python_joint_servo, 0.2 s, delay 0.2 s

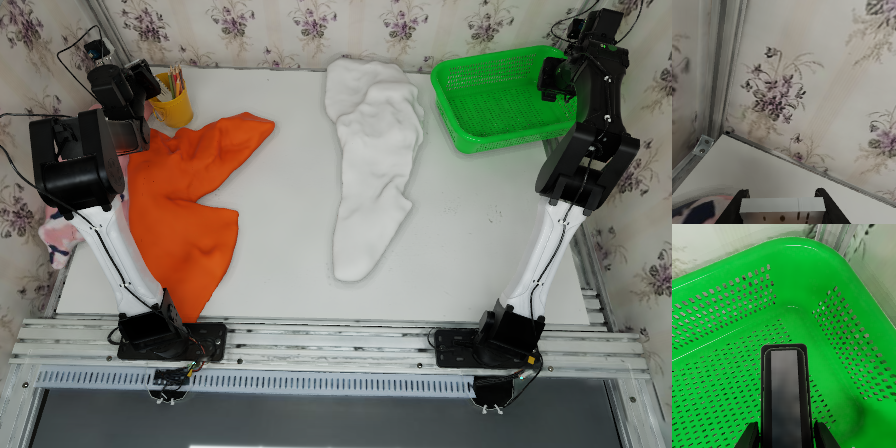R joints -20 144 139 -47 -3 -7, 597 -503 136, 61 -15 -78, -22 -98 2, 31. L joints 16 126 74 42 6 -18, 588 460 156, 97 18 -16, 23 -92 33, 36. Camera -150 -3 839, 45 0 -89, 2 -100 1
right.servo_j([-0.345, 2.521, 2.417, -0.817, -0.050, -0.115])
right.gripper.move(0.031)
left.servo_j([0.283, 2.197, 1.289, 0.735, 0.098, -0.314])
left.gripper.move(0.036)

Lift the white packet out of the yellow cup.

right.servo_j([-0.355, 2.662, 2.456, -0.741, -0.100, -0.154])
right.gripper.move(0.000)
left.servo_j([0.280, 2.045, 1.385, 0.533, 0.097, -0.314])
left.gripper.move(0.000)
